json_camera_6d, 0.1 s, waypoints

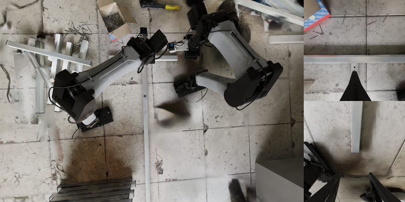R 185 -261 630, -7 0 100, -2 -100 0, 65. L -43 -236 615, -9 -36 93, 100 -2 8, 1. Camera 708, 8 0 -100
{"right": {"position": [0.185, -0.261, 0.630], "rotation": [-0.997, 0.025, -0.068, -0.025, -1.000, -0.002], "gripper": 0.065}, "left": {"position": [-0.043, -0.236, 0.615], "rotation": [0.015, -0.935, -0.356, 0.996, -0.017, 0.085], "gripper": 0.001}}

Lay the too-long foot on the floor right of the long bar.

{"right": {"position": [0.185, -0.261, 0.629], "rotation": [-0.997, 0.028, -0.068, -0.028, -1.000, 0.001], "gripper": 0.065}, "left": {"position": [-0.087, -0.292, 0.572], "rotation": [0.084, -0.904, -0.419, 0.996, 0.059, 0.073], "gripper": 0.000}}
